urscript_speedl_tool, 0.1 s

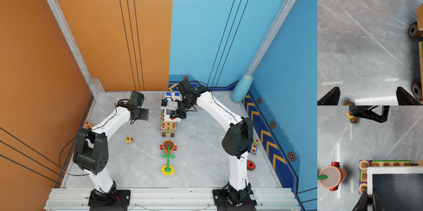R 67 688 507, -52 85 5, 6 -2 100, 6. L -127 735 548, 4 86 51, 100 -1 -7, 85. Camera 871, -1 76 65, 100 1 0

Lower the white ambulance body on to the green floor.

speedl(in_tool([0.033, 0.004, 0.036, 0.06, -0.04, 0.04]), a=5) # right
rq_move(255) # right
speedl(in_tool([0.000, 0.000, 0.000, 0.00, 0.00, 0.00]), a=5) # left
rq_move(26) # left
